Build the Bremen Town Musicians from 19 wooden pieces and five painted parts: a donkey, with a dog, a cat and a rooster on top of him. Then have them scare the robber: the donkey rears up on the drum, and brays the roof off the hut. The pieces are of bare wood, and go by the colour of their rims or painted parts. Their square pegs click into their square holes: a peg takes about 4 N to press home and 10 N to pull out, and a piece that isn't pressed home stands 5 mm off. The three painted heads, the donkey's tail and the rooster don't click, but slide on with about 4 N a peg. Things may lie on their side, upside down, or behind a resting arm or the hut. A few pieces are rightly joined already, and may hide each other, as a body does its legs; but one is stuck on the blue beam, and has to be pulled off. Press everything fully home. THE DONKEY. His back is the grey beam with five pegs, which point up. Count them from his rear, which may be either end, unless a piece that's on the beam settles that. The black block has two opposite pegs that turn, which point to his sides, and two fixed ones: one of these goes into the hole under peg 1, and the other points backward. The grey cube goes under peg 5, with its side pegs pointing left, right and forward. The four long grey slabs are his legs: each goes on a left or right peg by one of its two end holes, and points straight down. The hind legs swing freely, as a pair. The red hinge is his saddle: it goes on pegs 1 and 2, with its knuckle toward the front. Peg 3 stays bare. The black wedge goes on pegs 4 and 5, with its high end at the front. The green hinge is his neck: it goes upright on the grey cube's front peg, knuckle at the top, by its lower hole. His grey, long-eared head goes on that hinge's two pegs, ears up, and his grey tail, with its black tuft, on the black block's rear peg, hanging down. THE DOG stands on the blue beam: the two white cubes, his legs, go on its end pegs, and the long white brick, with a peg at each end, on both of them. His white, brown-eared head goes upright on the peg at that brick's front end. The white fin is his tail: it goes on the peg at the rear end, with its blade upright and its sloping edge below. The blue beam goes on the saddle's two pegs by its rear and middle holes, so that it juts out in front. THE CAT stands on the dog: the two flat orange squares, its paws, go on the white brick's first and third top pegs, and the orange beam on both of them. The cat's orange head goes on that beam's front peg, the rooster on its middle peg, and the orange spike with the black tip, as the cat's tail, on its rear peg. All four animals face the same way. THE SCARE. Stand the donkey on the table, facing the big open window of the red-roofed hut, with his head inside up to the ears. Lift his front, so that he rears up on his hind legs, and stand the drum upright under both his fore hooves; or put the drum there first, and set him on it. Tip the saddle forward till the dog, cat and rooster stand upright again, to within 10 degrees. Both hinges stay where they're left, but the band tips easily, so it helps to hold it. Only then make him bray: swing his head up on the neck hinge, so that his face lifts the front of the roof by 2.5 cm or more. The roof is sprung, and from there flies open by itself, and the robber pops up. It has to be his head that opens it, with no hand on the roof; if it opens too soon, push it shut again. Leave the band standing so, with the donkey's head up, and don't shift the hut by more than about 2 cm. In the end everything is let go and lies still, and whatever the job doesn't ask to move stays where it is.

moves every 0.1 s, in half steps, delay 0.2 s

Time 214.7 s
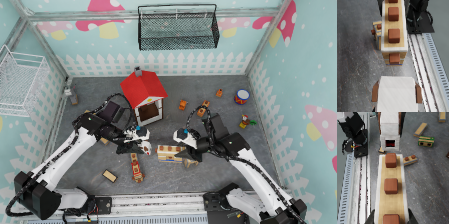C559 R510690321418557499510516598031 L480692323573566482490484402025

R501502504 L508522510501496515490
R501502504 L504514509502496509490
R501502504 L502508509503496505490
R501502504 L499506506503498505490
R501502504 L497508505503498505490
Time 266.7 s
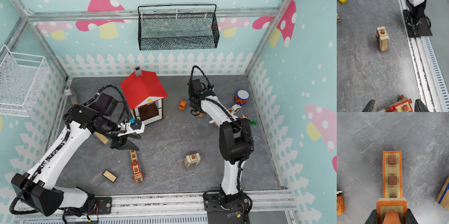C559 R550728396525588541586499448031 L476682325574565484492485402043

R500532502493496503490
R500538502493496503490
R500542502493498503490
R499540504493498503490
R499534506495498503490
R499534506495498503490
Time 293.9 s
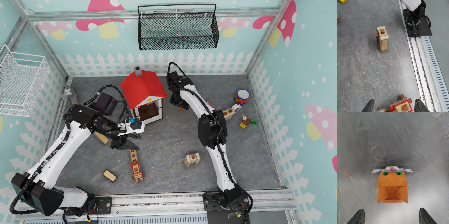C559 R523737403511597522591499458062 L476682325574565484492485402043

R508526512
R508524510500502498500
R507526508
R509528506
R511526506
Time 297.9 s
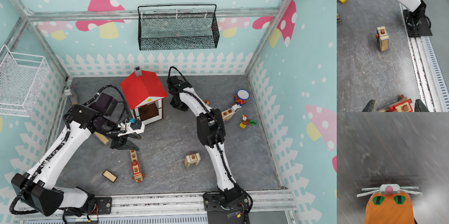C559 R524745405511597521591499458030 L476682325574565484492485402043

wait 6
R500488500
R500478500
R500462500
R500450500
R512442503503500497490 L520516519505496503500
R526442504504502493490 L539530539509490506500
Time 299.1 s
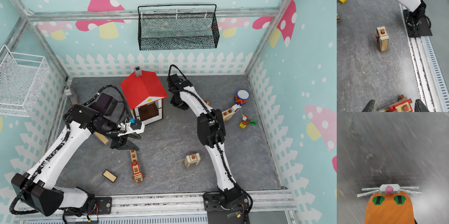C559 R523741405511597522591499458030 L476682325574565484492485402043

R536452502502502490490 L546540551512486509500
R542456503503504488490 L554546563512482509506
R542458505505504489490 L558546572515478507506
R540462505505504489490 L562544579517476506500
R530470503504502491490 L547532564513480505500
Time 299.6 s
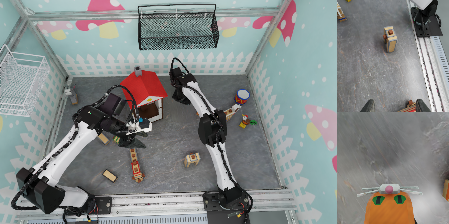C559 R528732408513596524590499456030 L484688332573568490497489401048

R530468504506502493490 L549528566514478501505
R529468506506502493490 L552528569515476499505
R533462507508502493490 L564532573517474498500
R527462508508502493490 L550526560513478499500
R527462506508502493490 L554526563513476497505
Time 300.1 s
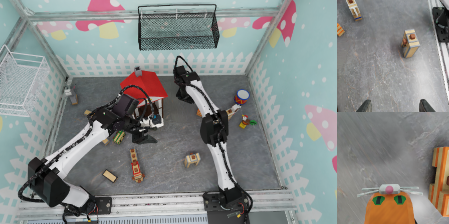C559 R532730408516596524589496455030 L492694340572570500506494400053

R529456506507502495490 L559522568516474493505
R531458507507502495490 L570528575516472491500
R527460506507502495490 L552522561514478493500
R528464504507504495490 L554520563514476491505
R526462502507502495490 L557516566515474489505
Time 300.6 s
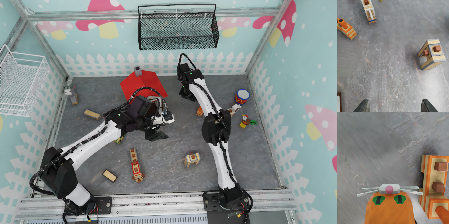C559 R537728409517596524589495454030 L503701349571569511516498401057

R528460502507502497490 L570522573516472485500
R526460502507502497490 L557518559515476489500
R528458502507502497490 L556514563516474485500
R526454502508502500490 L559508568518472482500
R526452502508502500490 L570516575519470480500
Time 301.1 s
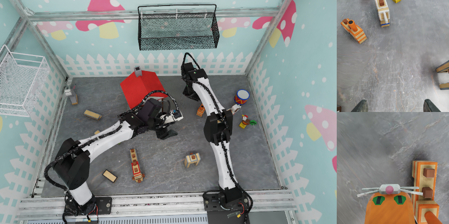C559 R541727410519596522588494453030 L512709357571567521527500404062

R520452502508502500490 L557510559514476483500
R521450498508502502490 L556508563516474481509
R521450498507502504490 L558498570520472476509
R525454497507502504490 L569500579523470470505
R519454498507500504490 L557492566520476474500
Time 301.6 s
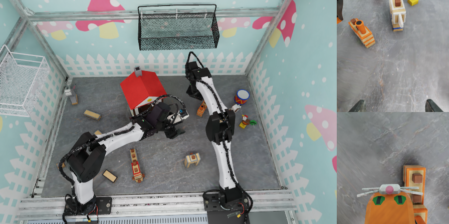C559 R546727410519596521587493452030 L520718365571564531539501408068

R519454496507500504490 L555490567521474472506
R518456494505500505490 L556486574523472468506
R520460492505500507490 L564492584524468464500
R516462491505500505490 L549490564521474472500
R518464492505500505490 L543494565521474470500
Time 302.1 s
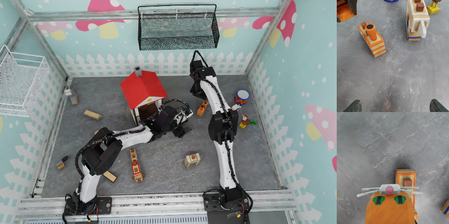C559 R551726410518596520587494451030 L530729375571555544552502415076

R514466493505500507490 L539488566523474468500
R513468495507500508490 L539486572526472465500
R513468495507500506490 L533492563523474470500
R511476496507500506490 L527484553522478472500
R506478499509498506490 L524470548522482472500
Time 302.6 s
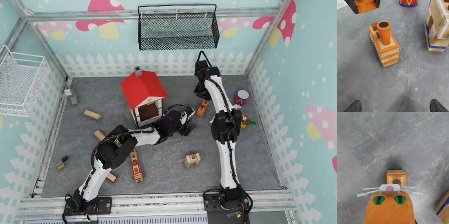C559 R555726409516597517586494450030 L534738383569547554561501421076

R502482500509498504490 L521462544522484472500
R502480502509498504490 L518462539520484476500
R501476506511500505490 L515466536517486477500
R499470506513500505490 L512466531516488481500
R499472504512500503490 L511464525514490483500
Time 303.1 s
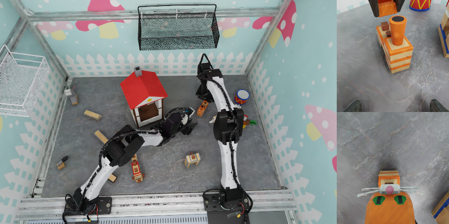C559 R557730407514598515586495450030 L536742388568539562567500426076

R499474506512500503490 L510462521514490485500
R496476507512500503490 L508460520513492487500
R497476505512500503490 L508460518513492487500
R497470503512500503490 L509462516513492487500
R497464503512500503490 L508462518513492487500
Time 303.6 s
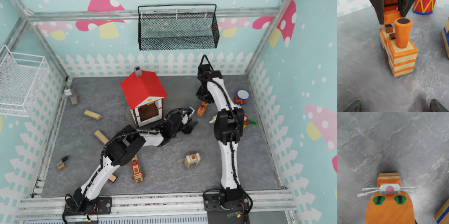C559 R557733407514598515586495450030 L536742389568537563568500427076

R497458505512500503490 L509464516511494488500
R497458505512500503490 L509466516511494488500
R499460504512500503490 L509466514511494488500
R499460504512500501490 L509466516511494488500
R499460504512500501490 L509466516511494488500
R499460504510500500490 L509466516511494488500
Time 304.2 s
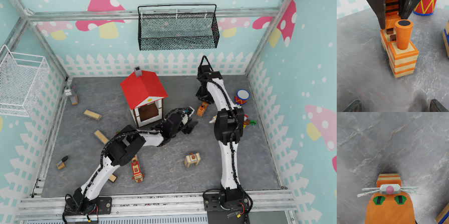C559 R557733407514598515586496450029 L536742389568537563568500427076

R499462504510500500490 L509466516511494488500
R499462504510500500490 L509466516511494488500
R497462503510500502490 L507470514510494490500
R497462503510500502490 L505480507508496492500
R499462504510500500490 L503490503505498495500
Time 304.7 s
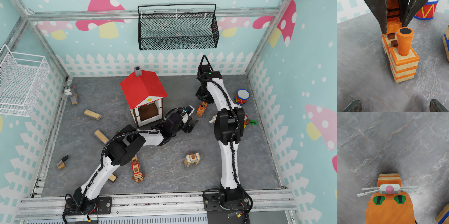C559 R557733407514598516586496450029 L537740390568534565569500428076

R497462503510500500490 L502496500
R499462504510500500490
R499462504510500500490
R499462504510500500490
R499462504510500502490
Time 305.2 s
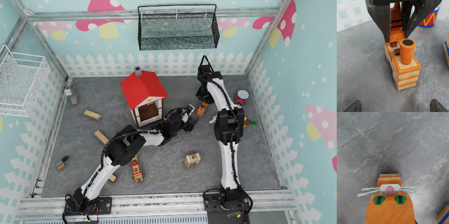C559 R557733407513598516586496450029 L537738391568530567570500429076

R499462504510500500490
R500466502508500500490
R500470502508500502490
R498474502506500501490
R498476502506500501490
R500476502506500501490
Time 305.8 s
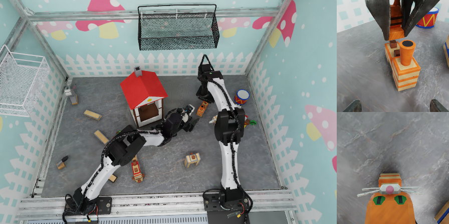C559 R557731408513598517586497450029 L538738391568530567570500429076

R500474502506500501490
R500474502506500501490
R498474502506500501490
R500474502506500501490
R500476502506500501490
R500474502506500501490
R500474502506500501490
R498476502506500501490
R498474502506500501490
R500474502506500501490
R500476502506500501490
R498474502506500501490
R500474502506500501490
R500474502506500501490
R498474502506500501490
R498476502506500501490
R500476502506500501490
R498474502506500501490
R500474502506500501490
R500476502506500501490
R500474502506500501490
R500474502506500501490
R500474502506500501490
R500476502506500501490
R500476502506500501490
R498476502506500501490
R498478502506500501490
R500478502
R500480502
R500480502
R498482502
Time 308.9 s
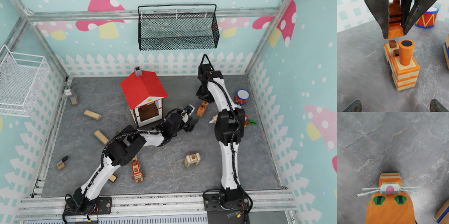C559 R557731408513598517586497450029 L538738391568530567570500429076

R500482502
R500482502
R498482502
R500482502
R498482502
R497482503509498498490
R495482505513498497490
R495486505515498497490
R496492509515500497490
R497494512513500499490
R497498514511500498490
R498496510509500498490
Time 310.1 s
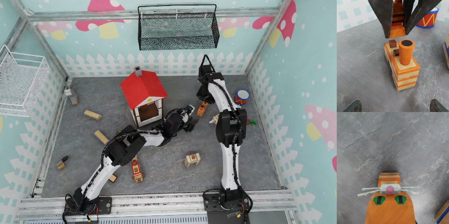C559 R557731407513597520586499450029 L538738391568530567570500429076

R499494506507500497490
R499496504
R500502502502500498490
R502506502
R502510502498500500490
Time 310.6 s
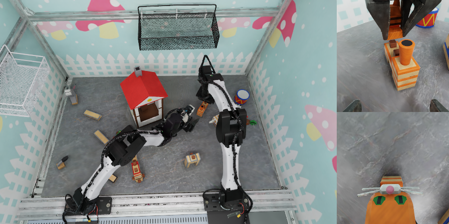C559 R557732408513597522586500450029 L538738391568530567570500429076

R500514502
R498512502
R496514501
R496514501
R496514501
R496514501
R496514501
R496514501
R498512502
R498512500
R498512500
R498512500
R500512500
R500512500
R498512500
R498512502
R498512500
R500512500
R500512500
R500512500
R498512500
R498512502
R498512500
R500512500
R500514500
R500514500
R494520499
R488526497
R490526498
R493528496496502499490
R492526498
R493528496
R492528498
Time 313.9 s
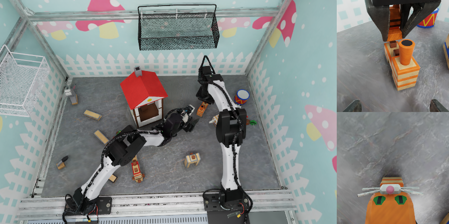C559 R557733408513597522587500450029 L538738391568530567570500429076

R493526496
R493526496
R497514495
R500502498
hold
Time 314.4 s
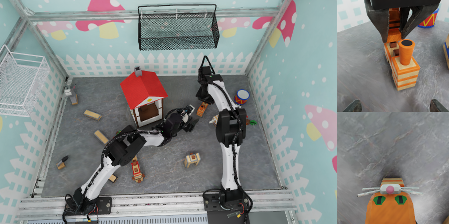C559 R557733409513597523587500450029 L538738391568530567570500429076

R500504498
R501510496
R501514494
R501514496
R501514496
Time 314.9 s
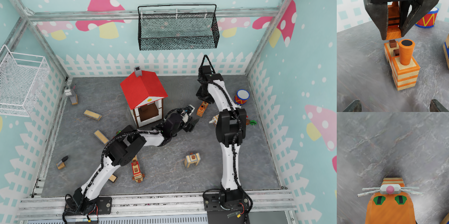C559 R557732409513597523587500450029 L538738391568530567570500429076

R499512496
R499512496
R501512496
R501512496
R501512496
R498512498
R500512498
R500512498
R500512498
R500514498
R500514498
R500514498
R498514498
R498514498
R500512498
R500508498
R500506498
R500506498
R500506498
R496510499500502502490
R493514503499504504490
R493512503499504504490
R493512503
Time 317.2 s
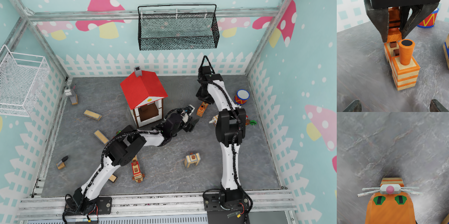C559 R557733409513597521586500450030 L538738391568530567570500429076

R493506503
R493498505
R493498505
R495494505503500503490
R497492505504498501490
R497492505
R497492505
R495492505
R495492505
R497492505
R497492505
R497492505
R497492505
R497492505
R497492505
R497492503
R498494502
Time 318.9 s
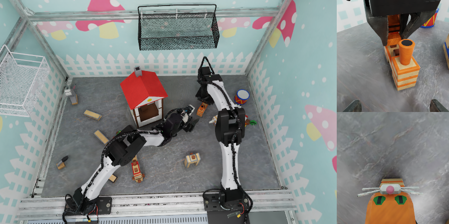C559 R557735409513597521586499449030 L538738391568530567570500429076

R496494501
R498494500
R496494499
R496494499
R498494500
R498494500
R496494499
R496494499
R496494499
R498494500
R498494500
R496494499
R498494500
R497494493500496502490
R496492489
R496492483498494502490
R496490483
R495488487
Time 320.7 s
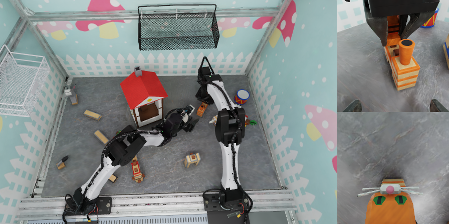C559 R556735408512597520586499450030 L538738391568530567570500429076

R496482491
R496482491
R496482491
R497484497502500500490
R499484504
R499484504
R499484504
R498488502
R498490500
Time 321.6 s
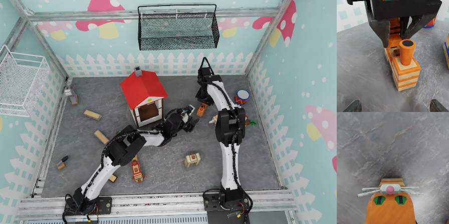C559 R556735408512597520587499450030 L538738391568530567570500429076

R500492500
R498492500
R500492502
R500492500
R500492500
R500492500
R498492500
R500492500
R500492500
R500492500
R500492500
R500492500
R498492502
R500492502
R500494502
hold
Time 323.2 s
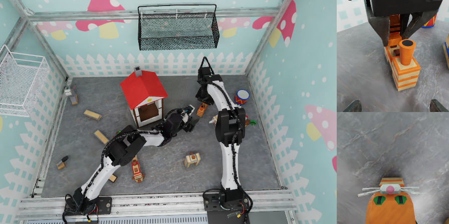C559 R556735408512597520587499450030 L538738391568530567570500429076

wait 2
R498502498
R499504496498500500490
R498504498
R498504498
R498504498
R498504498
R498504498
R498504498
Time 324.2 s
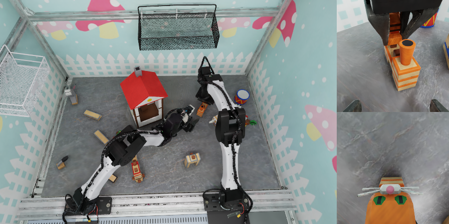C559 R556734408512597520587499450030 L538738391568530567570500429076

R498504498
R500504498
R498504498
R498504500
R498504498
R498504498
R500504500
R500504500
R498504498
R498504498
R498504500
R498504500
R498504500
R498504500
R498504500
R498504500
R500504500
R500504500
R500504500
R500504500
hold
R500504500
R500504500
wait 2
R500506500
R498506500
R498508500
R500510500
R500510500
R500510500
R500508500
R500508500
R500508500
R500508500
R500508500
R500508498
R500508498
R500508498
R500508498
R502508498
R500508498
R500508498
R500508498
R500508498
R502508498
R500508498
R502508498
R500508498
R501508496
R503508497
R501508496
R500506498
R500506498
R500506498
R502506498
R502506498
R500506498
R501514494
R500520492500498498490
R500536482494498499490
R499540477490498500490
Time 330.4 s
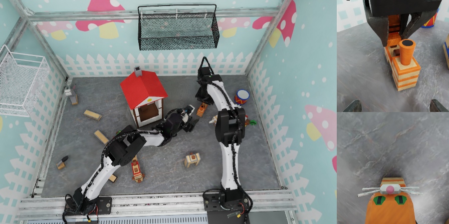C559 R556736408512597520587499450030 L538738391568530567570500429076

R498550465481498502490
R498568452473498502490
R498576444469498501490
R498586436465498502490
R500586436465498501490
R500584436465498501490
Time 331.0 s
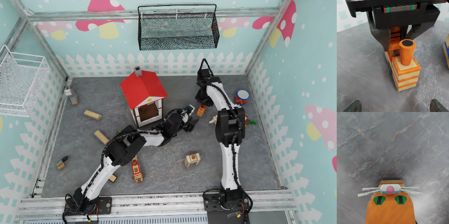C559 R556738408513597521587499450030 L538738391568530567570500429076

R502586437466498505490
R502586435466498507490
R500586434468498505490
R500588434469498501490
R500586436467498499490
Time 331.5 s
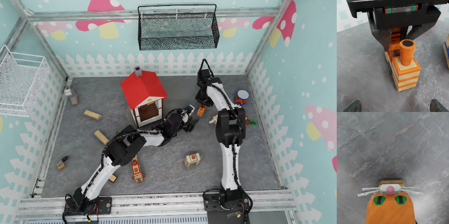C559 R556738408513597522587500450030 L538738391568530567570500429076

R497586438464496494490
R497586440460496495490
R496584444458498495490
R498582444457498501490
R500582443456498503490
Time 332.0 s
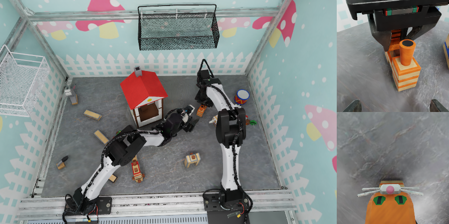C559 R556738408514596523587499451030 L538738391568530567570500429076

R501582441459500507490
R501584439463500510490
R502562455476500507490
R498542473489498504490
R497520487497498503490
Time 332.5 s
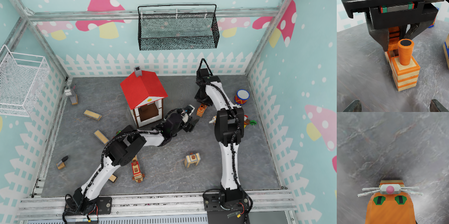C559 R556738408515597520587497451030 L538738391568530567570500429076

R502498500503500503490
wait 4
R494474507507498504490
R491448514515498505490
R491450514515498505490
R493450513514498503490
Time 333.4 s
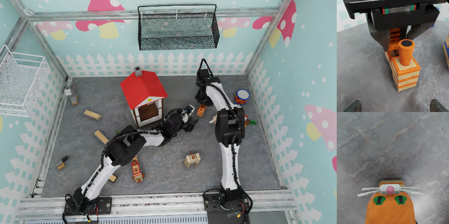C559 R556738408513597522587499451030 L538738391568530567570500429076

R498452510512498503533
R498456508510498500533
R499456506510498500527
R501458506508498500500
R501458506508498500500
